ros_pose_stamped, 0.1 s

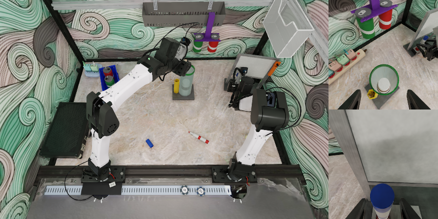R 497 -389 91, 93 -16 -35, -17 -99 0, 47. L 443 -75 279, 63 -54 -57, -65 -76 0, 63. Camera -157 2 876, 51 2 -86, 0 -100 -2
right_pose: {position: {x: 0.4968, y: -0.3887, z: 0.0913}, orientation: {x: 0.817, y: -0.068, z: 0.570, w: 0.048}}
right_gripper: {position: 0.0466}
left_pose: {position: {x: 0.4429, y: -0.0751, z: 0.2788}, orientation: {x: 0.830, y: -0.307, z: 0.436, w: 0.162}}
left_gripper: {position: 0.0633}

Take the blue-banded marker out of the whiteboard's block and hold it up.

right_pose: {position: {x: 0.4968, y: -0.3887, z: 0.0915}, orientation: {x: 0.817, y: -0.068, z: 0.570, w: 0.048}}
right_gripper: {position: 0.0464}
left_pose: {position: {x: 0.4427, y: -0.0750, z: 0.2772}, orientation: {x: 0.832, y: -0.307, z: 0.433, w: 0.161}}
left_gripper: {position: 0.0642}
